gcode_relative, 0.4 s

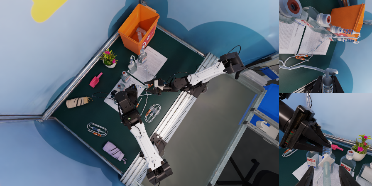R 278 9 240, 81 58 -1, 58 -81 1, 40. L 339 57 240, 38 -72 -58, 35 -47 81, 17. Camera 211 167 941, 11 -14 -98, -80 -60 0

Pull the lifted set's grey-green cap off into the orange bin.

T1 G91 G1 X-3.1 Y-3.3 Z-3.2 A-0.3 B-0.2 C0.0 S23.4
T2 G91 G1 X0.0 Y0.0 Z0.0 A0.0 B-0.1 C-0.2 S0.0
